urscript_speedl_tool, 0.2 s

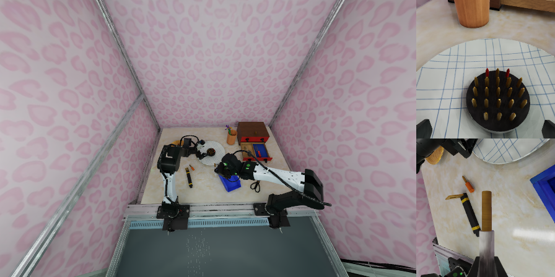R 50 727 336, -59 74 32, 74 66 -15, 12. L -27 834 570, 83 45 33, 38 0 -93, 93. Camera 887, 0 77 64, 100 1 0

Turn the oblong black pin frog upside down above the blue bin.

speedl(in_tool([0.000, 0.000, 0.000, 0.00, 0.00, 0.00]), a=5) # right
rq_move(255) # right
speedl(in_tool([-0.023, -0.048, -0.121, 0.20, -0.07, -0.13]), a=5) # left
rq_move(67) # left
